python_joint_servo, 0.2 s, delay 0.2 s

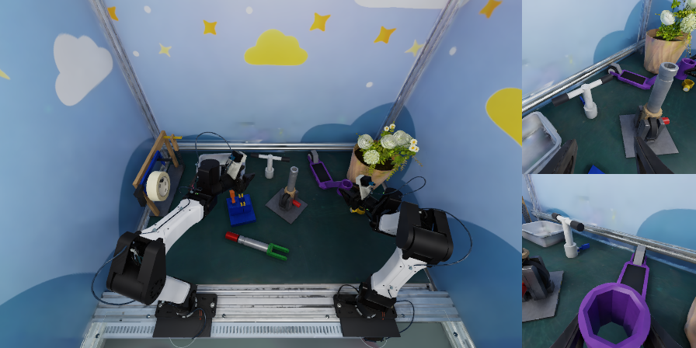R joints -20 102 35 51 -55 -14, 414 -308 136, 80 58 -14, 59 -81 3, 46. L joints -18 82 54 10 25 8, 400 104 250, 70 -66 -28, -69 -73 -1, 54. Camera -142 54 870, 65 0 -76, 0 -100 0
right.servo_j([-0.348, 1.781, 0.619, 0.896, -0.962, -0.246])
right.gripper.move(0.046)
left.servo_j([-0.306, 1.434, 0.941, 0.173, 0.432, 0.133])
left.gripper.move(0.054)

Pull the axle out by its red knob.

right.servo_j([-0.310, 1.817, 0.620, 0.924, -0.973, -0.256])
right.gripper.move(0.072)
left.gripper.move(0.055)
